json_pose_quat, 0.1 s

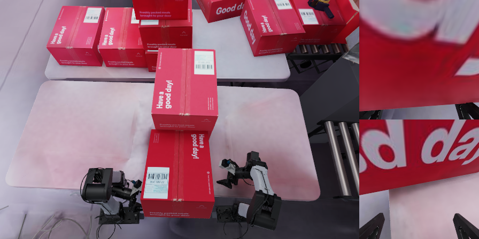R 195 -228 98, 8 78 -63, 92 -30 -25, 94. L 68 149 86, -27 -95 -18, -84 14 52, 94. Camera -17 0 1248, 42 -1 -91, -1 -100 1
{"right": {"position": [0.195, -0.228, 0.098], "rotation": [0.337, -0.760, -0.485, -0.271], "gripper": 0.094}, "left": {"position": [0.068, 0.149, 0.086], "rotation": [0.597, 0.613, -0.462, 0.233], "gripper": 0.094}}

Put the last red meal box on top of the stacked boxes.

{"right": {"position": [0.197, -0.216, 0.080], "rotation": [0.377, -0.705, -0.478, -0.364]}, "left": {"position": [0.082, 0.145, 0.112], "rotation": [0.624, 0.633, -0.397, 0.227], "gripper": 0.095}}
